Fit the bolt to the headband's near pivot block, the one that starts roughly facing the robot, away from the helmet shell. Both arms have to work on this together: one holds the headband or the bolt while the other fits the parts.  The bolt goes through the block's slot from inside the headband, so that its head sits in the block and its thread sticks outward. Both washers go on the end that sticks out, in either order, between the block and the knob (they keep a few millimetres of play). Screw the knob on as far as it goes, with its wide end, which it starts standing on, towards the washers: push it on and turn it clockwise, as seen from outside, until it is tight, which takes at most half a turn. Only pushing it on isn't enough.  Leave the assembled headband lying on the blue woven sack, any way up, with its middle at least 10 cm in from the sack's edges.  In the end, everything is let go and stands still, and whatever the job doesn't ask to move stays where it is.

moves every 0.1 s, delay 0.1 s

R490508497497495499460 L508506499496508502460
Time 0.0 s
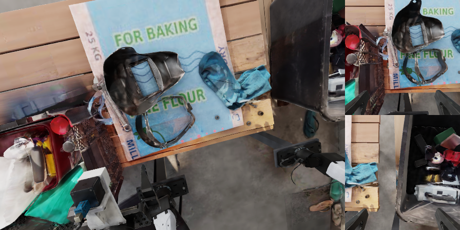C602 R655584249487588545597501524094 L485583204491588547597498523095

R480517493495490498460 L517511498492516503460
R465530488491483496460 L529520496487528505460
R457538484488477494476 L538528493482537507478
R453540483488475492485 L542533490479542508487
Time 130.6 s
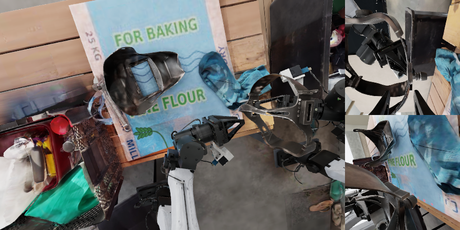C602 R581620235416555502554584493009 L567614225595502532496600503035

R496493503502499503491 L500503499
R497494502502499503491 L500503499
R498495502 L500503499
R499497501 L500503499
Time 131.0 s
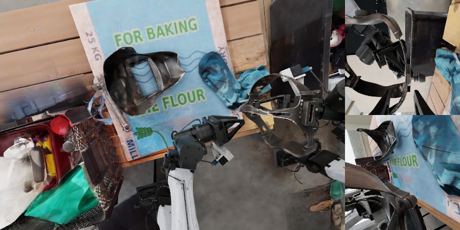C602 R580619236415553502552585495009 L567614225595502532496600503035

R499498501 L500503499
L500502499
L500502499
L500502499
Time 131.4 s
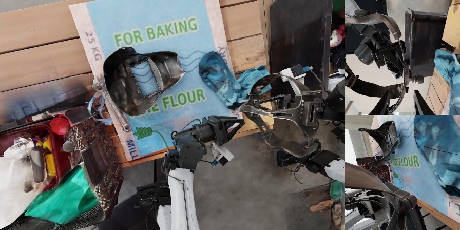C602 R580618236415552502552585496009 L567615225595503532497600502035

L500502499
L499501499
L503503500
L506505502
L509506503
L510504505
L510498507
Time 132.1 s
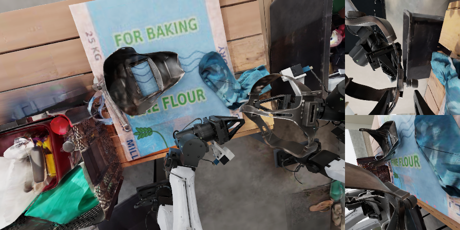C602 R580618236414552502552586496009 L569618224595505531496600498035

L511495508504499499500
L511494508504499499500
L511494508504499499500
L507494506504499499500
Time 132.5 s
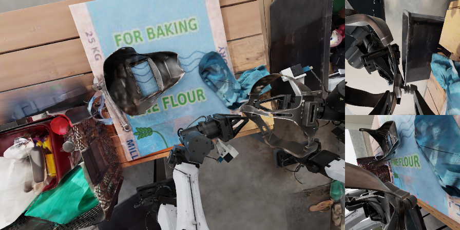C602 R580618236414552502552586496009 L573618226595505531496600498035

L503494505503498499500
L500494504503499499464
L500494503503499499464
L499498502501499500484
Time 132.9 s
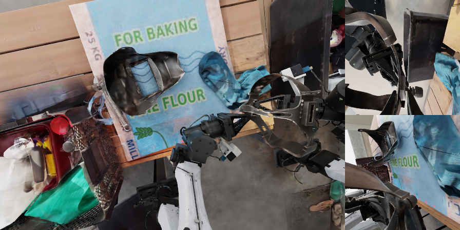C602 R580619236415553503553585496009 L574617227595503531497600501011

R499497499 L498503501498499501495
R499497500 L498503501498499501495
R499497500 L498503501498499501495
R499497500 L498503501
R498497500 L498503501
R499497500 L498503501
R499497499 L499503501
R498497500 L499502500
R498497500
R499497500 L499502500
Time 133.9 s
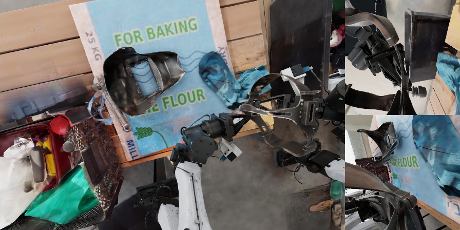C602 R580619236415553503553585495009 L575616227595502531497600502005

R499498500
R499497500 L500502500
R498497500 L500502500
R498497500 L500502500
R499497500 L499502501
R499498500 L499502501
R499497500 L499502501
R498498500
R499498500 L500502500
R499497500
R499497500
R498498500 L499502501
R499497500 L499502501
R499498500 L499502501
R499498500
R499497500
R499497500
R499498500
R498497500500499501514
R498497500500499501508
R498497500500499501506
R499498501
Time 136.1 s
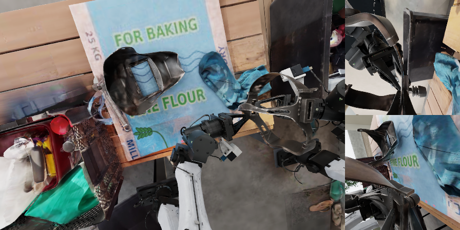C602 R580619236415553502552585495019 L574617227595504531496600500005

R499497501 L500498500
R498497501 L500498500
R498497501
R500496501
R502495501
R507492500501500501510
R511489499501499501510
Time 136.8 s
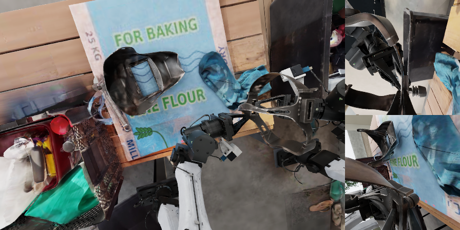C602 R580619236415553502552585495019 L574617227595504531496600500005

R523483498501499500506
R534483499 L501495498503501499495
R543492497499501496500 L492486492504501498495
R545501493497500495500 L483478486504501498495
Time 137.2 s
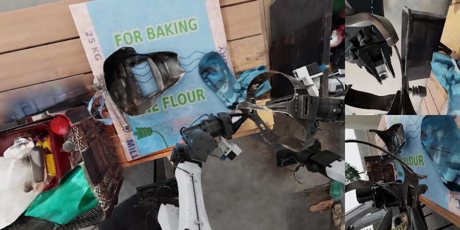C602 R586610237412548503548588498027 L574619227594506533495600497005

R554508490496500494500 L479475484491497498495
R562511488495499494500 L481471484479494497495
R569509487495498495500 L487479484466492498495
R569506485495496495500 L488493487456488499495
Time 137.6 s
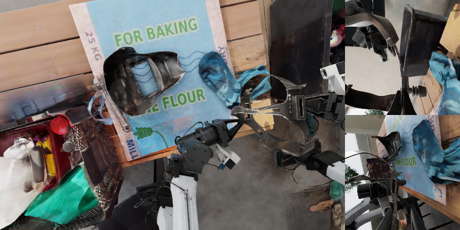C602 R603608239413548507548588498027 L568613223592508537497599485005

R563504485495495496500 L487504489450485501495
R557506486493493497500 L487505491449482502495
R546509485491493498500 L488500492450480503495
R537507484491493499500 L488498491452479504495
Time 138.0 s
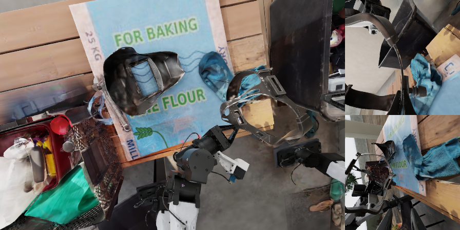C602 R624605243414550511550587500027 L564613220586528543503581442005

R523505481491493500500 L488498488453478505495
R514503481491494500500 L487499486453476506495
R506505482491495500500 L487498485455474509495
R503506483490496500500 L486496485457473510495
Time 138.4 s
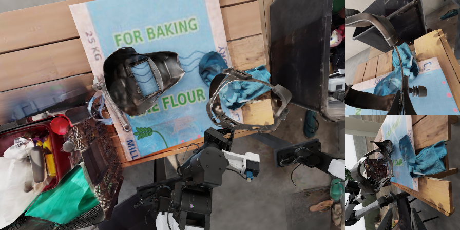C602 R632605243414550509551586503027 L561614218573553542517545413005

R502507485490498500500 L485495485460471513495
R502507487489499500500 L484499485460470515495
R502507488489499500500 L483502484462468518495
R502507488489499500500 L482500483464467520495
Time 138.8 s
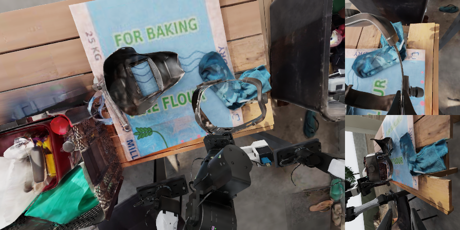C602 R632605242414550507551586504027 L558613215554578533539511409005

R502507489489499500500 L481499483468466524495
R502508489489499500500 L480497483471465527495
R502508489489500500500 L478505485476467527495
R502508489489500500500 L476513486480470527495
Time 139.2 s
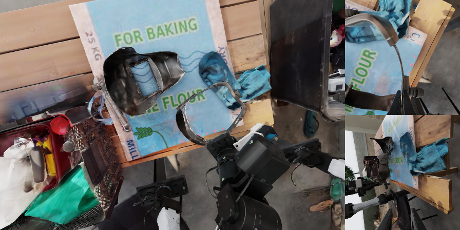C602 R632605242414550507550586504027 L555614212525595516566495425005

R502507489489500500500 L474529492487479519495
R502507489489500500500 L476538499494488511495
R502507489489500500500 L481539504499494505495
R502507489489500500500 L487535510502498501495
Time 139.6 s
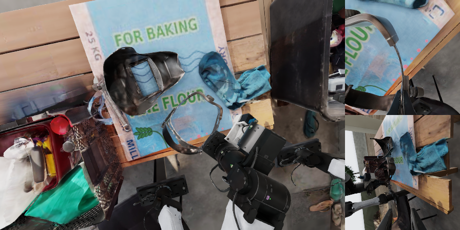C602 R632605242414550507550586504027 L548625207504600501580498440005

R502507489489500500500 L495521516506500498495
R502507490490500500500 L500514516506501497495
R501506491492499499500 L502506513505502498495
R500504492495499499500 L503501510504503498495
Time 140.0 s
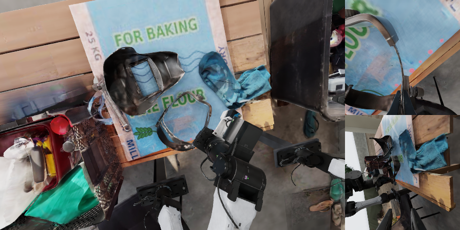C602 R633605241413550505550587500027 L545633209503600502582499443005

R500504493496499499500 L502499507503503499495
R500503494496499499500 L501499505502503499495
R500503494497499499500 L500499504502503499495
R501504494496499499500 L500499504502503500495
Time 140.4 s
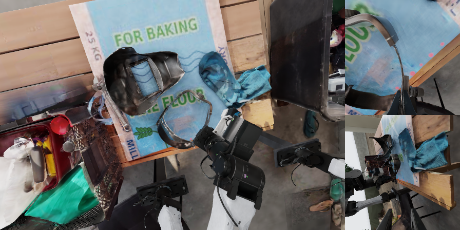C602 R633606241413550504550587499027 L546633210503600503582499443005

R501504495497499499500 L500499504502503500495
R501503495497499499500 L500499504502503500495
R500503495497500499500 L500499503501503499495
R500503495496500499500 L501499503501503499495
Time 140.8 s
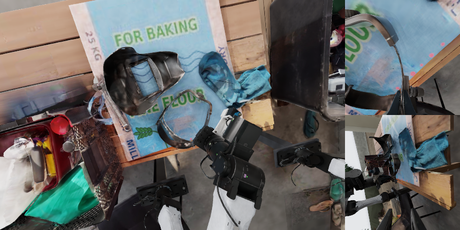C602 R633606240413550504550587499027 L546633210503600504582500443005

R500503495496500499500 L501499503501503499495
R500503495496500499500 L501499503501503499495
R500503495496500499500 L501499503501503499495
R500503495496500499500 L501499503501503499495
R500503495496500499500 L501499503
R500503496497500499500 L501499503
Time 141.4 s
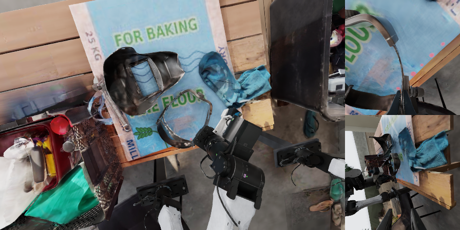C602 R633606240413550503550587499027 L545633210503600504581500442005

R500503497 L501499502
R500502498 L501499501
R500502498 L501498501
R500502498
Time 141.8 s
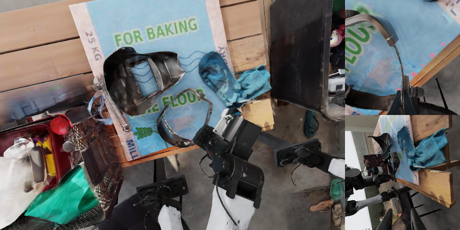C602 R633606240414551503551586497027 L545633211503600504581500441005

R500501498
R500501498
R500501499
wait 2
L501500503
L502501506
L502501506
L502502508
L502503508
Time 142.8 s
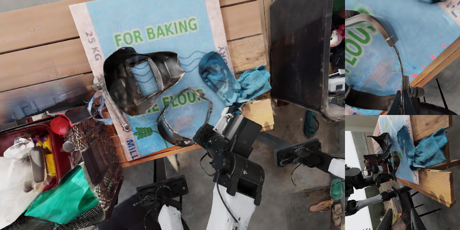C602 R633606239414551502551586497027 L546634212503600504581500441005

L502502507
L502503507
L502504506
L502506506
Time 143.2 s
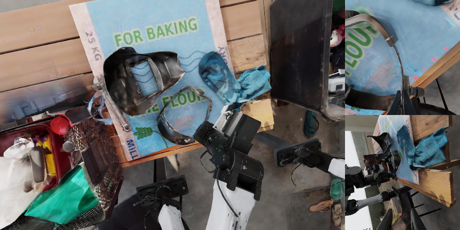C602 R633606239414551502551586497027 L546635213503600504581500441005

L502508505
L502508504
L502510503
L501512502
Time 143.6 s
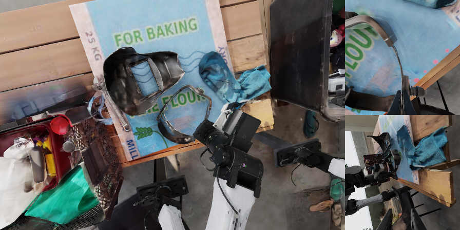C602 R633606239414551502551586497027 L546636214503600504581500441005

L501512501
L501514501
L500500500500500500496
L500500500
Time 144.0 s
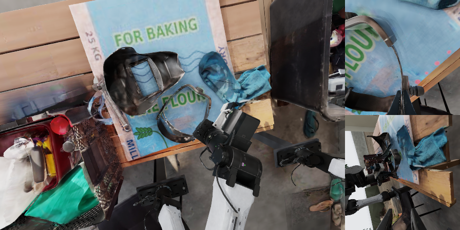C602 R633606239414551502551586497027 L546636214503600505581501441005

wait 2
L500502500
L500505500
L500506500
L500508500
L500508500500500500524
L500508500500500500524
L500508499499500500518
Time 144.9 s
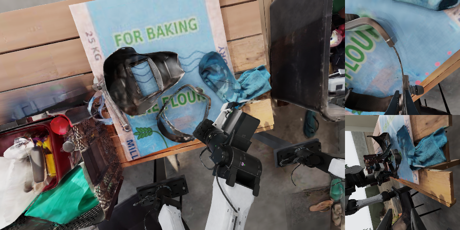C602 R633606239414551502551586497027 L546636215503600506581501441018

L498508496
L498508495
L498507494
L498502495
